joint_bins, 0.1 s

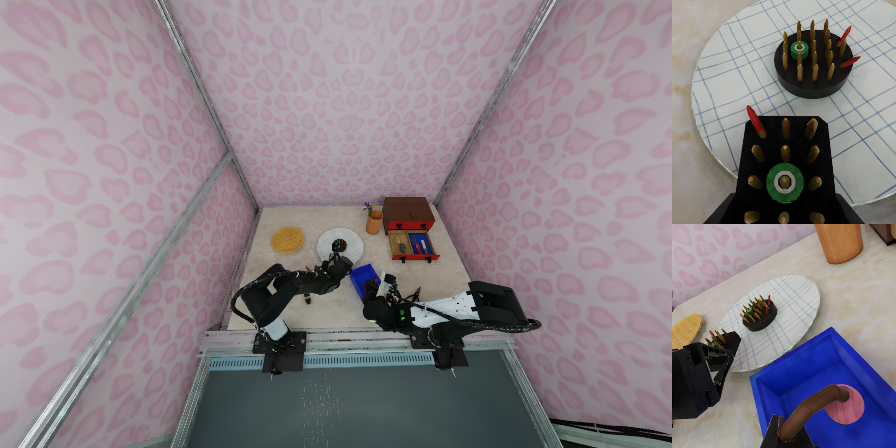R joints 81 79 26 9 63 70, 190 -56 117, 92 19 -33, 2 -89 -47, 8. L joints -49 94 39 5 -35 -30, 313 91 62, 77 -2 -63, -7 -100 -5, 48. Camera -134 87 887, 64 -1 -77, -2 -100 -1

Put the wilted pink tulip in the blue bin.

128 129 128 129 128 128 9 128 128 128 128 128 128 99
